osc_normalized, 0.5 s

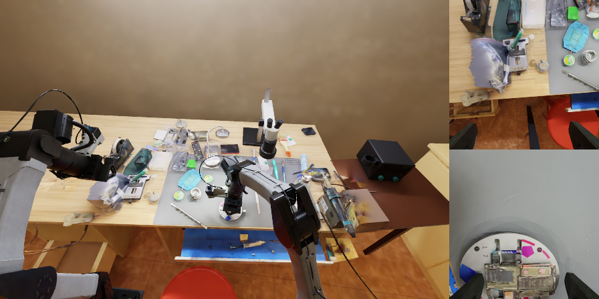R 367 -53 29, 1 14 -99, 100 -2 1, 82. L 276 358 304, 45 0 -89, 0 -100 0, 92. Camera -73 -43 798, 70 4 -71, 9 -100 3

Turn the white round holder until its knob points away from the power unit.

[-0.002, 0.000, 0.002, -0.002, 0.002, -0.003, -0.42, 0.000, 0.000, 0.000, 0.000, 0.000, 0.000, -1.00]
